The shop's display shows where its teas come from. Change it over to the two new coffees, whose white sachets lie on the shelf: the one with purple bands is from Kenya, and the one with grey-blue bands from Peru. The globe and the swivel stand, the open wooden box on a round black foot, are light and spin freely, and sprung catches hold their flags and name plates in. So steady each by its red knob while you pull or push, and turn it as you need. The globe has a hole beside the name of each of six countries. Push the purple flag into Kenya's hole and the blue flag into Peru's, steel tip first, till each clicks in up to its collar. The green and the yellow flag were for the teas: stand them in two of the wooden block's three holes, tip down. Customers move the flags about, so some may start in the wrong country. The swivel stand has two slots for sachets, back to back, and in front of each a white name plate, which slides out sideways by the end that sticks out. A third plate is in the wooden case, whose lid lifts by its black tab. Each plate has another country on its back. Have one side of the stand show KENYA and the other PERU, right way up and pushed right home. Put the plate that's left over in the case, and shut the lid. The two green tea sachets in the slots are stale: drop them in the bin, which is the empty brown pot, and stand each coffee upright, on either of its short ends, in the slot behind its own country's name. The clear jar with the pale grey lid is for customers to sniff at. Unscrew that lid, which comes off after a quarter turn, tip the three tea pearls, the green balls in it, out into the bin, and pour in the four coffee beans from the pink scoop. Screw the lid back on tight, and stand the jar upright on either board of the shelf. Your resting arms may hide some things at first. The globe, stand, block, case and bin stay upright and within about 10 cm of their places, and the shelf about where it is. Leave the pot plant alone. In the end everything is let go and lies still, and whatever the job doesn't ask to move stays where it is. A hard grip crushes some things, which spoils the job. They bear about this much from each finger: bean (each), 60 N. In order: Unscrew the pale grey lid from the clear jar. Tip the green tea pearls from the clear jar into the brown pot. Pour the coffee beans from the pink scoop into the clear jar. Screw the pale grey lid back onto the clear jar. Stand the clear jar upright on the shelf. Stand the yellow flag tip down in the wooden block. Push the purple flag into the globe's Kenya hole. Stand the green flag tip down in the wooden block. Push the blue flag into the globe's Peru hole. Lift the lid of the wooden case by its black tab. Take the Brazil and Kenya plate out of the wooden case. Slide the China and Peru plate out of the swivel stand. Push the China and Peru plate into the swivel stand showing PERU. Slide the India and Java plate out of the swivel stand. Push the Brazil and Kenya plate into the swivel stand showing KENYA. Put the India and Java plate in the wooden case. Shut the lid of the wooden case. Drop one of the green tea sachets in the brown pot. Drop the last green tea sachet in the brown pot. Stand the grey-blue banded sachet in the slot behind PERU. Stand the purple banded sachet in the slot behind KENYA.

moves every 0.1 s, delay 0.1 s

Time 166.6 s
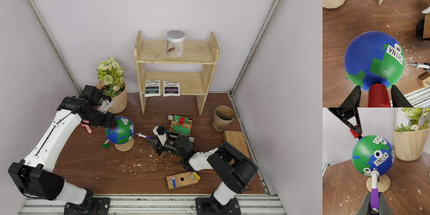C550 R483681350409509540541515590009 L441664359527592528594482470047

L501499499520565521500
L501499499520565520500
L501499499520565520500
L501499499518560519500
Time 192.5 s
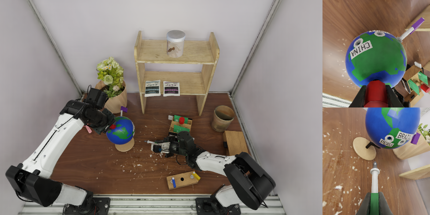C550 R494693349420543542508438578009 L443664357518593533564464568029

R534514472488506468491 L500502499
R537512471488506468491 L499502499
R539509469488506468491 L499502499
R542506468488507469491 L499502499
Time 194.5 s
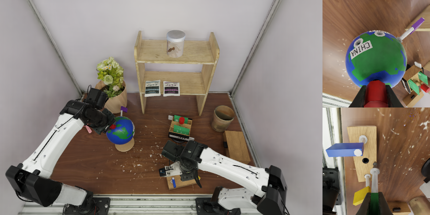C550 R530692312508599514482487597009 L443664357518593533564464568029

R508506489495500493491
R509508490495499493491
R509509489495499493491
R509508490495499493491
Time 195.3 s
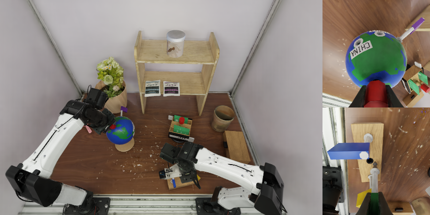C550 R531694310513599511481491598009 L443664357518593533564464568029

R507502493497500496491
R506502493497500496491
R506501494497500496491
R505501495498500497491
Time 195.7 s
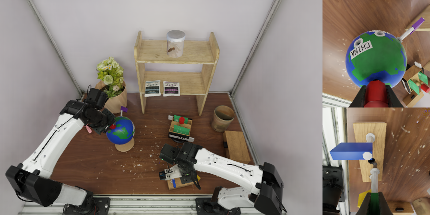C550 R531695309514598510480493598009 L443664357518593533564464568029

R504500497
R502500499
hold
hold
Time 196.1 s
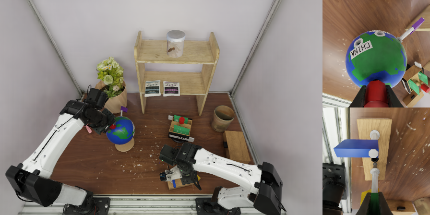C550 R532695308516598509480495598009 L443664357518593533564464568029

hold
R499501501500500499491
R499503503499501498491
R498504503498501497491
R497505503498501496491
R496503503498500497491
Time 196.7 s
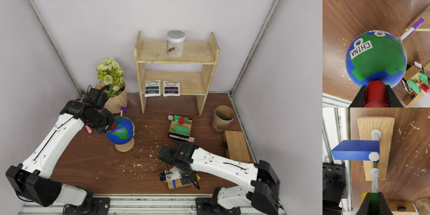C550 R532696308520598507480497598009 L443664357518593533564464568029

R496502504
R495501504499501499491
R494501504499500499491
R494503504499500497491
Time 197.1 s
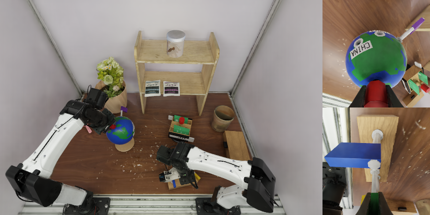C550 R532698308523597505480500598009 L443664357518593533564464568029

R495504504498500497491
R495505504498500496491
R496506504498501496491
R496504503498500497491
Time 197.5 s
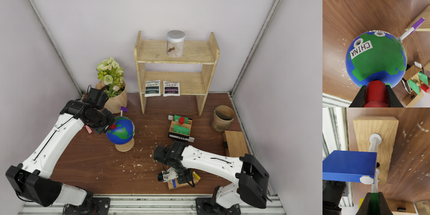C550 R531700309528596503480503598009 L443664357518593533564464568029

R497500503
R498497502
R498496502
R498496502
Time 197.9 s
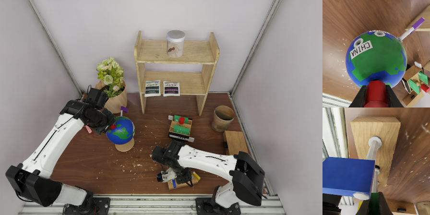C550 R531702309530595502480504598009 L443664357518593533564464568029

R498496502
R498497502
R499498501
hold
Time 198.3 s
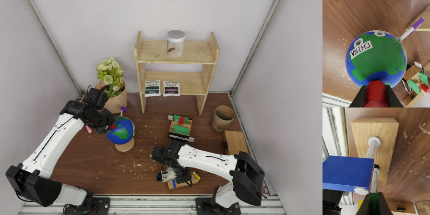C550 R530701309530595502480504598009 L443664357518593533564464568029

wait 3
R498504501501500503491
R498507501503500505491
R500509500503500506491
R503510499503500507491
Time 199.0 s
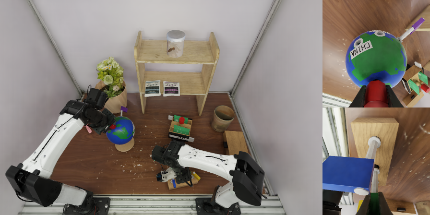C550 R530702309529596502480504598009 L443664357518593533564464568029

R502506499503500505491
R501504500502500504491
R500503500
R500503500
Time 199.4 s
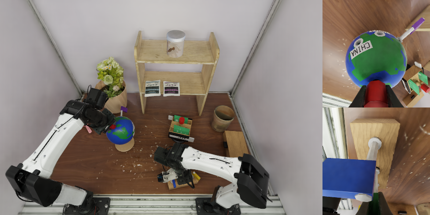C550 R531703309526597504480502598009 L443664357518593533564464568029

R501503500501500502521
R501503500501500502521
R500502500501500502518
hold
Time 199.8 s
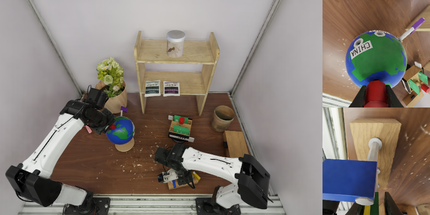C550 R531703309525597504480501598028 L443664357518593533564464568029

hold
hold
R502492497499500498500
R503483494498500497500
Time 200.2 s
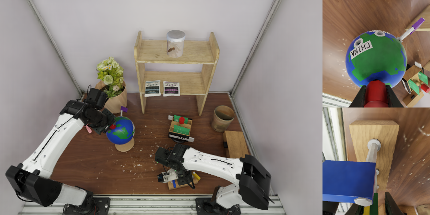C550 R531703309524597505480500598029 L443664357518593533564464568029

R499469494499504498500
R493458494500507499500
R493464495501511501500
R496476493500514500500
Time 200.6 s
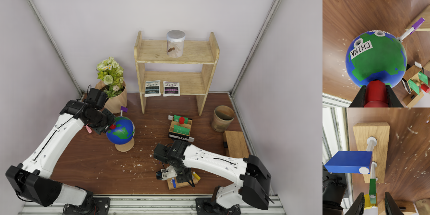C550 R528695309522598505484499599029 L443664357518593533564464568029

R501488493499516499500
R499490494500517500500
R494489496501521502500
R491487497501524503500
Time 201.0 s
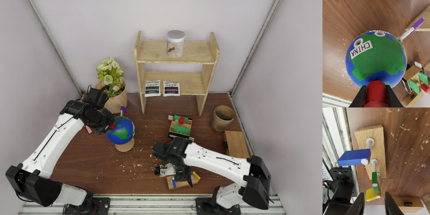C550 R527691308520598502497498600029 L443664357518593533564464568029

R490488497501527504500
R490490496500529503500
R492494495498530502500
R492495496498530502500
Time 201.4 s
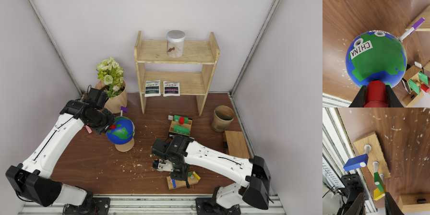C550 R524688308515599500520497598029 L443664357518593533564464568029

R492497497497531501500
R492497497497531501500
R492498497496531501500
R492498497496531501500
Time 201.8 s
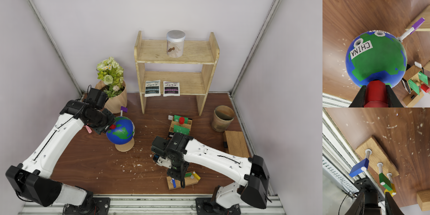C550 R522687307511599494546500589029 L443664357518593533564464568029

R491498497496531501500
R490498498496531501500
R489499499496531501500
R488499500496531501500
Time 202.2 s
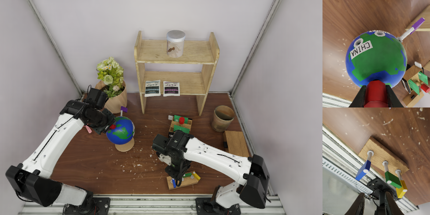C550 R521687305507599488569504572029 L443664357518593533564464568029

R487501501496531501500
R486503501496531500500
R486506502496531500500
R487509502496530499500
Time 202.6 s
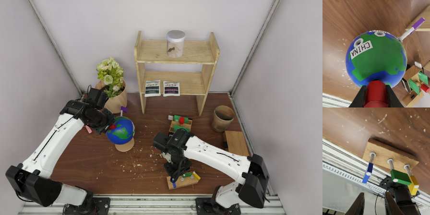C550 R519688305502598483586507550029 L443664357518593533564464568029

R490508502497523498500
R493510502497519497500
R494510502497516497500
R495512502497516497500
